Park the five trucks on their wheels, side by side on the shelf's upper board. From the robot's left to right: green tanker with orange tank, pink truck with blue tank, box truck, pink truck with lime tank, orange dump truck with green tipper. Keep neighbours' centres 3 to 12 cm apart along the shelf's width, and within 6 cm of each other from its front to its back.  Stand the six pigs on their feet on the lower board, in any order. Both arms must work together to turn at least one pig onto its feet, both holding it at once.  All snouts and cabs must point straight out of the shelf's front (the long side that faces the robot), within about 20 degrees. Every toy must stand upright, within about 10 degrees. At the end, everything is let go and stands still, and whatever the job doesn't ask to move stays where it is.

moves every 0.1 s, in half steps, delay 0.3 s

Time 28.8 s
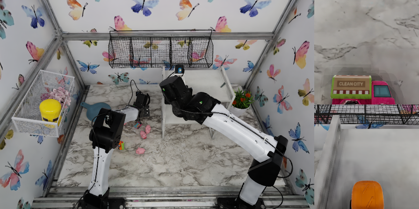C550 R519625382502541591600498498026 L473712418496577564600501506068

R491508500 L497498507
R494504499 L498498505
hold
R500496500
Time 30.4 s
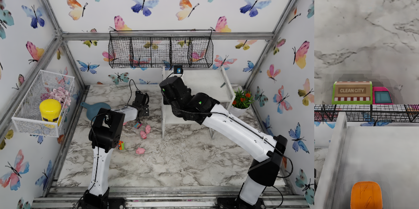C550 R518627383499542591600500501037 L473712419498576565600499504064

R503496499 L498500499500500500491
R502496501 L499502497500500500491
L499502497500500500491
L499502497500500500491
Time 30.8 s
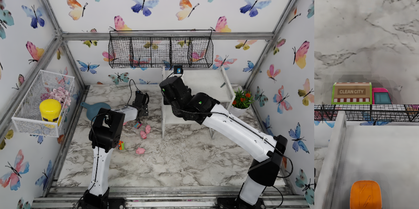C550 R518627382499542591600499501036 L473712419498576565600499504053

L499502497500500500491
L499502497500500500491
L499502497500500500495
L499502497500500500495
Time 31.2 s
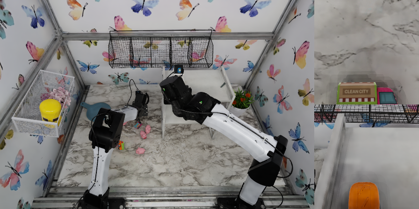C550 R518626382500542591600500501036 L473712419498576565600499504045

R504500495496500494500 L507478494501502498495
R511498490493502490500 L513456490502504495506
R507476485495502496500 L527416484509510489500
R498464484498500499500 L539376476519514482500
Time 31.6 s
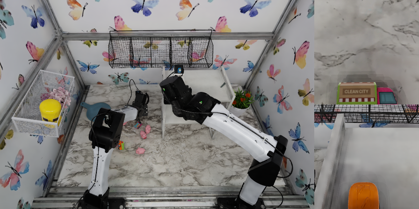C550 R518626382500542591600500501036 L473712419498576565600499504045

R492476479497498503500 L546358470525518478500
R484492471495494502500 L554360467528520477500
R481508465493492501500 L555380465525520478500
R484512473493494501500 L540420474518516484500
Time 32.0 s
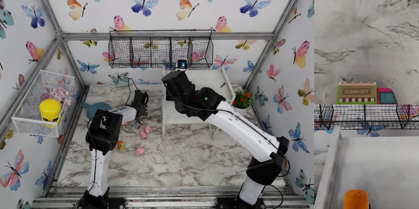C550 R520617381500541591600502499036 L475702416503573568600495501045

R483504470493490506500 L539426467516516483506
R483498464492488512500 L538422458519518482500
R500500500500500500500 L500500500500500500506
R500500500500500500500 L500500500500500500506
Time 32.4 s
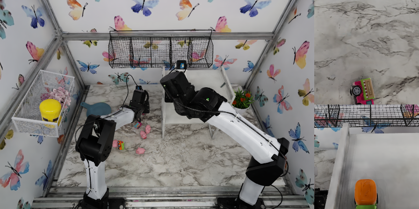C550 R518618377498543590600502501036 L480691412512566574599489494040

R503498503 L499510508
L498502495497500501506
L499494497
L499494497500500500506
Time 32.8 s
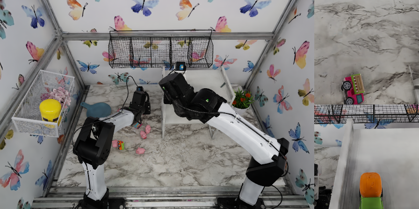C550 R517618376497544590600504502036 L482690409516565574599487491035

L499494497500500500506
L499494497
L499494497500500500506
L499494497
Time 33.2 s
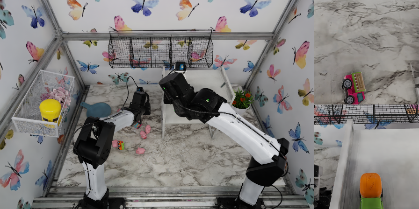C550 R517618376496544590600504502036 L482690409516565574599487491031

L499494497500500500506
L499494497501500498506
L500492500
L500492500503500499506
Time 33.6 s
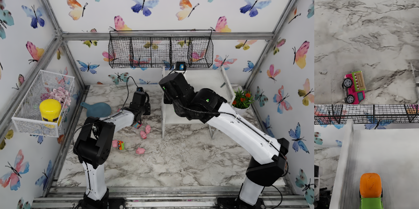C550 R517618376496544590600504502036 L482690409515566574599487491026

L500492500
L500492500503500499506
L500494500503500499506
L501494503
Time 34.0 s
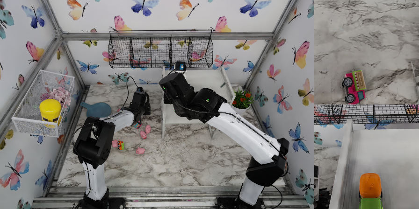C550 R517618376497544590600504502036 L482690409515566574599487491022

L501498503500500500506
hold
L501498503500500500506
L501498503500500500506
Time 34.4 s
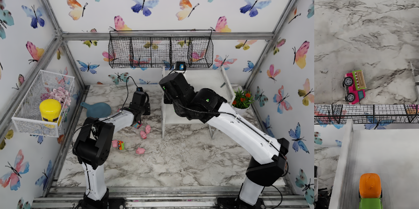C550 R517618376497544590600503502036 L481690409515565574599487491018

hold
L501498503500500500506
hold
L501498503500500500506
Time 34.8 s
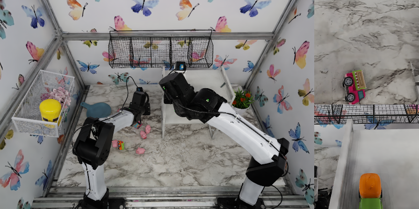C550 R517618376497544590600503502036 L481690409515565574599487491013

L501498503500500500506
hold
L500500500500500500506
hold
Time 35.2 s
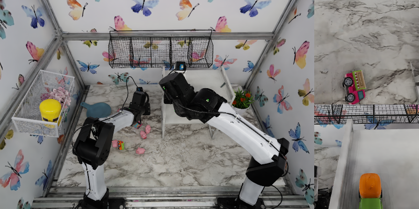C550 R517618376497544590600503502036 L482690409516565574599487491008

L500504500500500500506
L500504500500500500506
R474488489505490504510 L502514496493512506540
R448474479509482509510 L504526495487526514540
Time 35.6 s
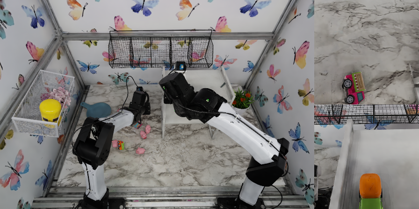C550 R517618376496544590600504502036 L482689409516565574599487491004

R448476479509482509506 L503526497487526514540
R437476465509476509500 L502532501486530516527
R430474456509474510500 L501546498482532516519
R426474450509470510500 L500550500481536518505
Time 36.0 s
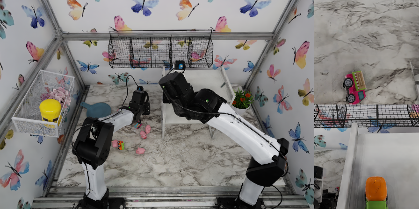C550 R514616376493541591600505505046 L481689409517566573599489487045

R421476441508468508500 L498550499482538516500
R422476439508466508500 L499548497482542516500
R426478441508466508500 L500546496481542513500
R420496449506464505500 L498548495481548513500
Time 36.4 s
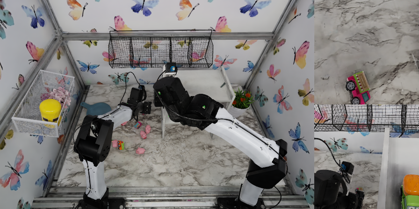C550 R504613370481536591598509517046 L481691411521571567597494476068

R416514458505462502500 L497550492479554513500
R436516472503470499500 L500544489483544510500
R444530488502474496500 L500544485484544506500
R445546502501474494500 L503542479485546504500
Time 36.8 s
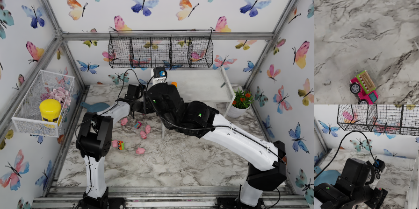C550 R493611362466532588594511532046 L479693413527576559591499459068

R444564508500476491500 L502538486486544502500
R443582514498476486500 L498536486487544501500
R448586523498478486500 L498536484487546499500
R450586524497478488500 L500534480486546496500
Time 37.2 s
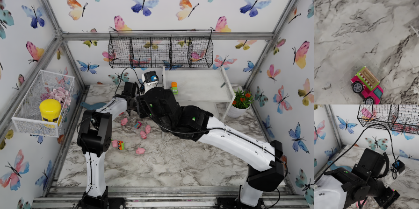C550 R485614361456531584590510543046 L477696413534580549582500443068

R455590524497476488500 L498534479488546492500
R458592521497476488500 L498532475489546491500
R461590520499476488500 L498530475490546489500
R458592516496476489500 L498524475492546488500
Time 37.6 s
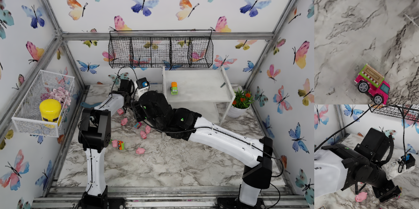C550 R480626365452536580587504550046 L475697415541581541571499430068

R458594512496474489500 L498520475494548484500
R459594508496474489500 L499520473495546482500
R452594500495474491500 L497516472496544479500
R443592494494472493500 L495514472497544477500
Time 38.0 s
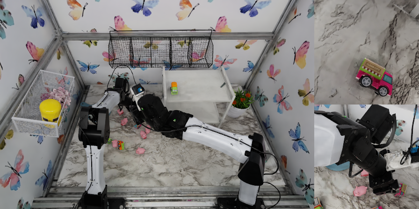C550 R476639370448541575582499557046 L472698415550580532558497418068

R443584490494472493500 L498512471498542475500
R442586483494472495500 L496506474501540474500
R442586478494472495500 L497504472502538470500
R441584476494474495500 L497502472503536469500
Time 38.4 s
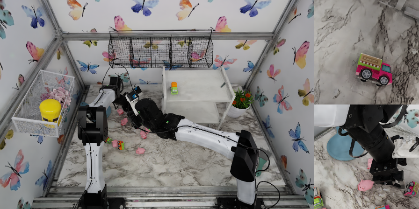C550 R470652371443545569576496565046 L469697415559577525542497409068

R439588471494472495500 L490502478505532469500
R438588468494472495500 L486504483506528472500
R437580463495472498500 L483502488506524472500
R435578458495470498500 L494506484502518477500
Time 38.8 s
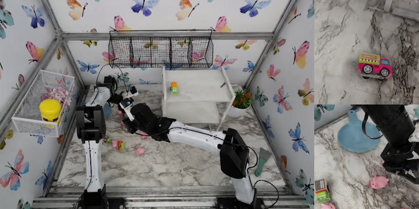C550 R463666371438550561569495573046 L465695415570569519526500403068

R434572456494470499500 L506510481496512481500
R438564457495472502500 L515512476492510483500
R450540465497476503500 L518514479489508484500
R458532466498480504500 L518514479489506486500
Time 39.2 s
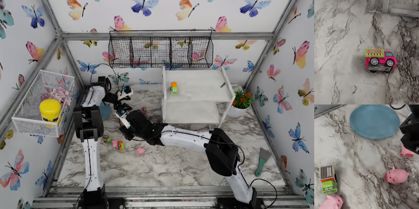C550 R457679368435554554561495579046 L461694417575564519520505402068

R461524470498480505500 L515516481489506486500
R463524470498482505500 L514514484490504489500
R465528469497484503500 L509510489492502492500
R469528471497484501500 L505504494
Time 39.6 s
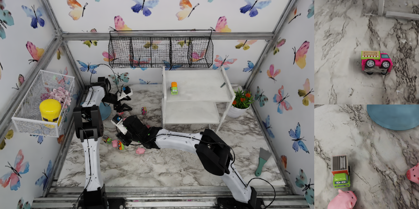C550 R452687365432556547555496584046 L462694416577562517518505402068

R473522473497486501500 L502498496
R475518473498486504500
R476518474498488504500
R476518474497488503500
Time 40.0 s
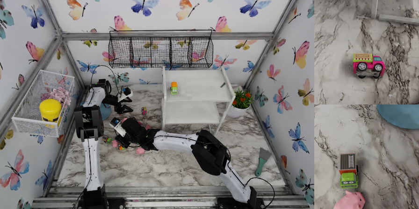C550 R449692363430557543550497586046 L463696414580559513516500401068

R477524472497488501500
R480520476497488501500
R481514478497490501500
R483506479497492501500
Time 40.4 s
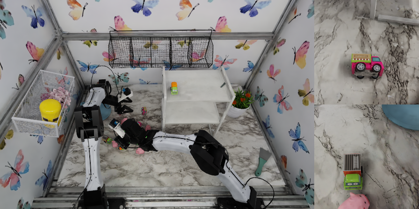C550 R448693362428556541549498587046 L463696414580559513516499401068

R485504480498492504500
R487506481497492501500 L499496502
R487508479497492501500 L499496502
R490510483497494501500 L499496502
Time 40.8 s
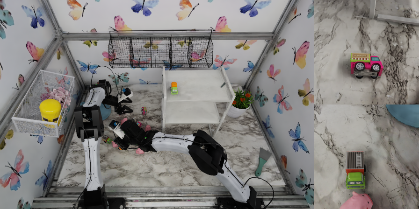C550 R447694362428556541548498588046 L463696414580559513516499401068

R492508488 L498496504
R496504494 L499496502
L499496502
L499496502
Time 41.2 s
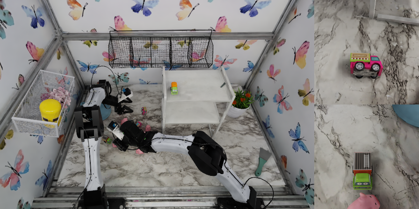C550 R446695360427556538545499589046 L463696413580559513516499401068

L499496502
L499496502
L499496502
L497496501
